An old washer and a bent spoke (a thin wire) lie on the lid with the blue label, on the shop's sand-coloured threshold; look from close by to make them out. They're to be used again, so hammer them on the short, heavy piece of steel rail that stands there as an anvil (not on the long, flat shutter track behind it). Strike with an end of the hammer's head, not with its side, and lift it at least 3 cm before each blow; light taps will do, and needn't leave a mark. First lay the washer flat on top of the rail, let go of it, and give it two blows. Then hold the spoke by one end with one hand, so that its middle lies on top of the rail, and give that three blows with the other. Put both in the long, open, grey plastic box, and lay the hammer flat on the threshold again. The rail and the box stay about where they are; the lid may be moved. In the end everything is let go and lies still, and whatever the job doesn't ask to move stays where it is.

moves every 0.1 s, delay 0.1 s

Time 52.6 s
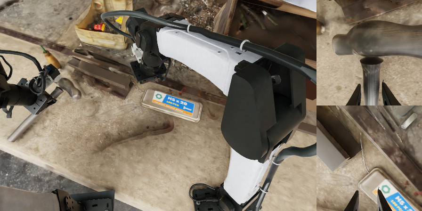C563 R491622336481596522588506548025 L412631321511589544579519441029

R492522499502479494500 L490508491500502514490
R495518497501487495500 L491505492499500511490
R496515496500492496500 L491504493498499509490
R498514495498496496500 L491503493498498508490
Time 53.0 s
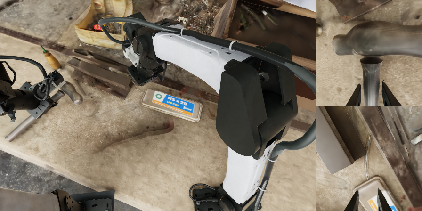C563 R489625337480595523577501563025 L411634320508589545574526438029

R498514495498497497500 L491502493498497508490
R498514495498498497500 L491502493498497508490
R498514495498498497500 L491502493498496508490
R499512496498499497500 L492502494498497507490
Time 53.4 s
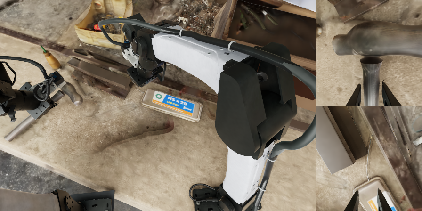C563 R488626337480595522576501565025 L411634319507589546573527437029

R500507498 L492501496498497506490
R500503500 L493501497499498504490
L495500498499498503490
L498500499
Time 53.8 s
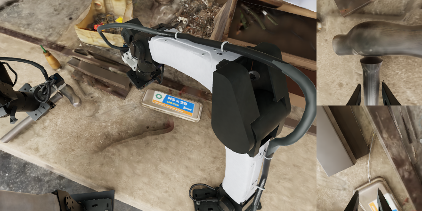C563 R488628336482596521575500566025 L410634318502590544573529438029

hold
hold
hold
hold
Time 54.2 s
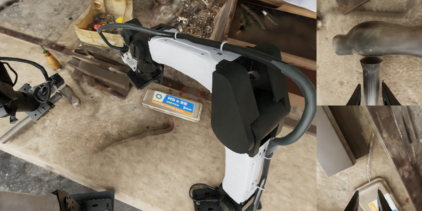C563 R488629336482596521575500566025 L409634318500590544573530438029

R498507502 L500503500
R497515503 L500506500
R496521503500500500494 L500508500
R497522501499500500494 L500510500
R498517500 L501510499
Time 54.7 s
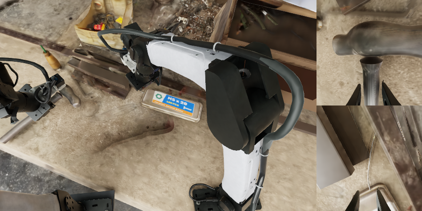C563 R487633337482596522575499566022 L409635318499589545573531439029

R499513501 L501511499
R498511501 L501512498
R498510501 L501513499
R499509500 L501513499
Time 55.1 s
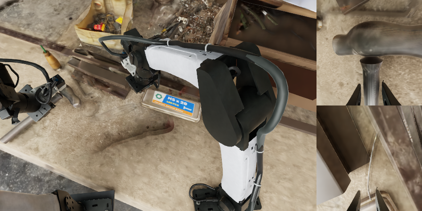C563 R486637338482596521575499566020 L409635318499589546572532439029

R499509500 L501515498498500498490
R499509500 L501517498497500498490
R499509500 L502518497497500497490
R499506500 L502517497496500497490
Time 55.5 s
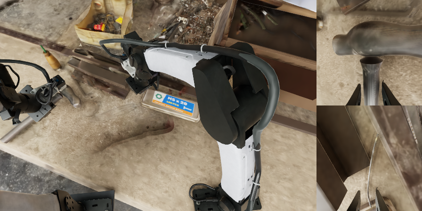C563 R486640338482596521575499566020 L409636319498588547572534439029

R499503499 L502516497496500497490
L502516497496500497490
L502516497496500497490
L502516497496500497490
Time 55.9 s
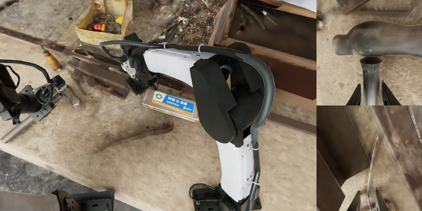C563 R485641338482596521575500566020 L409636319498588547572534439029

L502513498497500497490
R500501500500500500480 L502509498498499497534
R500500500500500500480 L502505499499499498534
R500500500500500500493 L502504498499499498526
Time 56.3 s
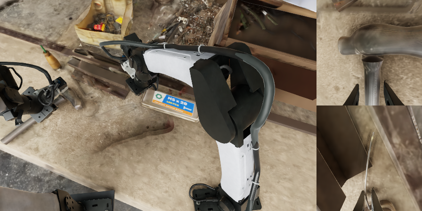C563 R485641338482596521575500566008 L409638319500589546572532439048

R500500500500500500493 L500506495497500500500
R500500500500500500493 L499506495496500500500
L500506495496500501500
L499506495497500501500
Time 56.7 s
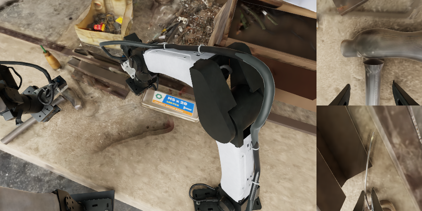C563 R485641338482596521575500566008 L410638319501588547573531439061

L498506496
L498506496
L499505496
L499505497
L499504497
L500504497
L500504497
L500504497
R500493500501500501493 L500501495
R500486501503500502493 L500497494
R500472501505501504493 L500487489
R501459501508501506493 L501476485
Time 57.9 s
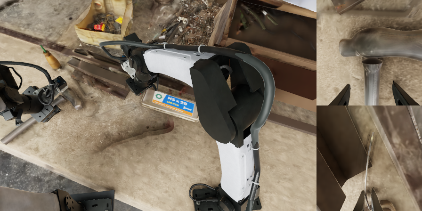C563 R485641338482596521575500566008 L410638318501589545573530438061

R510453496508503506493 L499462486502500501509
R518452493508506506493 L495449491506499502509
R533459484505510504493 L493442497508499503517
R544467478503513502493 L493439501509500503513
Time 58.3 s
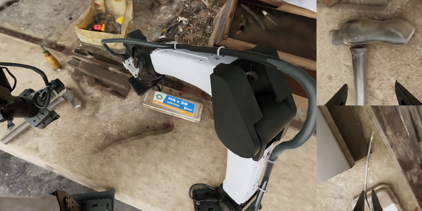C563 R489633334479595525576500565008 L412632311503592538573524436072

R556472475501517501493 L494445502508500502514
R561472473500519500493 L494451502508500502508
R566473468499520500493 L495461503508500502507
R568475466499521500493 L497468503508500502500
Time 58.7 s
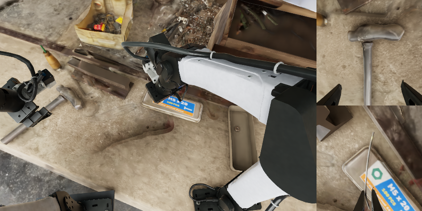C563 R506628324484596525585500552008 L411620309502592539573525436089

R569478465499522500493 L498475504507499501500
R568481465500521499493 L498478504507499501500
R566484465501520499493 L498480504507499501500
R564487465501518499493 L498481503507499500500
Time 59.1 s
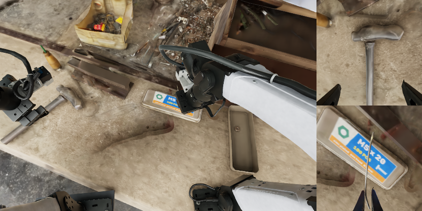C563 R530623311492597523595501531008 L410618310501592539572526436091

R565489464502517500493 L498481504507499501500
R566492463502516500493 L498481504507499501500
R564493462502514500493 L499483504506500500500
R561494461501512500493 L500490503504500499500
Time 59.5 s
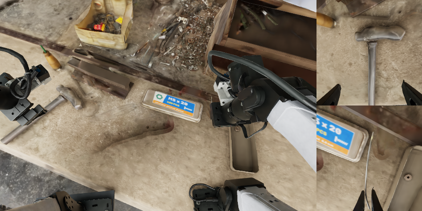C563 R554621298499597524600499505008 L410615310500591542572529438091

R552495466501508500493 L501497501
R543496471502504500493 L502500500
R528496480502499500493
R516497485502497501493
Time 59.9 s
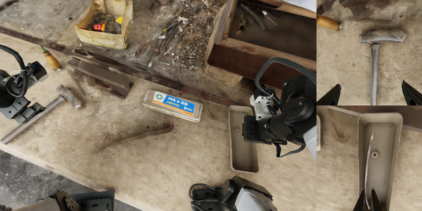C563 R574621286505597522599498486008 L410613311501589545572530438091

R505496493502495501493
R500496496503495501493
R497496498503496501493
R497496499502497501493
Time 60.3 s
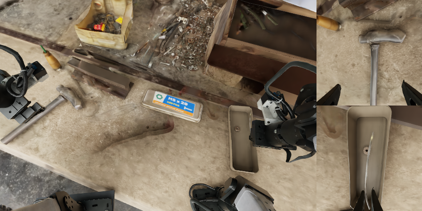C563 R576621285504597523599499488008 L410613311501589545573530438091

R497496499
R497496499
R498496500
R499497500
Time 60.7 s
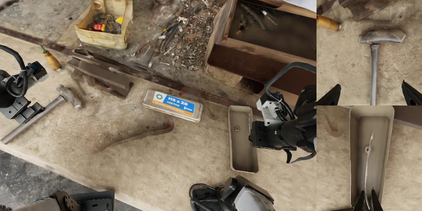C563 R576621285503597523600499490008 L410613311501589545573530438091

R500498500
hold
hold
hold
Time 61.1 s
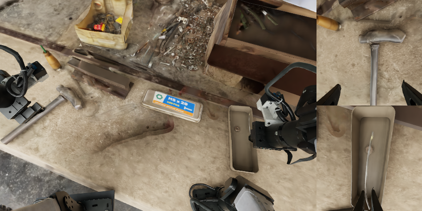C563 R575620285502597524600500491008 L410613311501589545573530438091

R501505501
R501511501
R501527500
R501540498
R499540496
R498535496
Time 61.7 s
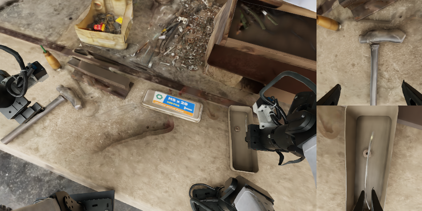C563 R576628285504596526600499490008 L410613311501589545573530438091

R499526497
R498521497
R499513498
R499508498
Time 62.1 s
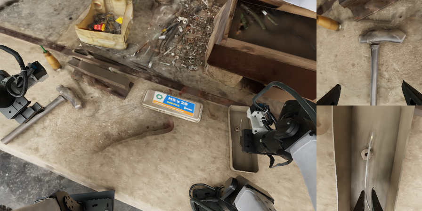C563 R576636285503597525600499490008 L410613311501589545573530438091

R499506499499500500514
R499505499500500500510
R499505499499500500506
R499505499
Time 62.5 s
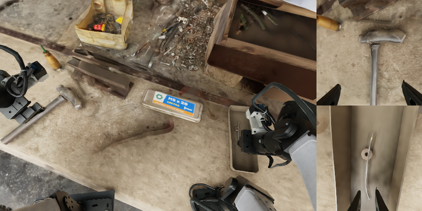C563 R576636285503597525600499490018 L410613311501589545573530438091

R499503499
R499503499
hold
hold
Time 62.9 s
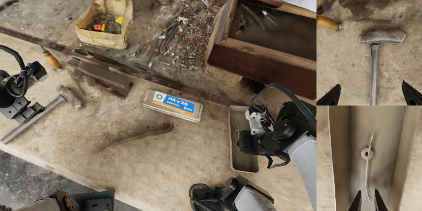C563 R576637285503597525600500490017 L410613311501589545573530438091

hold
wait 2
R501492499
R501484499
R501466501
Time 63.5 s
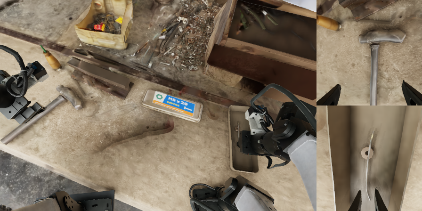C563 R575638283502597523600501490017 L410613311501589545573530438091

R506446508504501498500
R509445513507501496507
R508454512507500496507
R505465508505500498522
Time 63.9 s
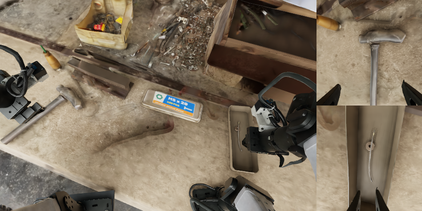C563 R575626283501598521599501490022 L410613311501589545573530438091

R505468507504500498518
R505469507504500498526
R504470506504500498519
R504471506504500498527
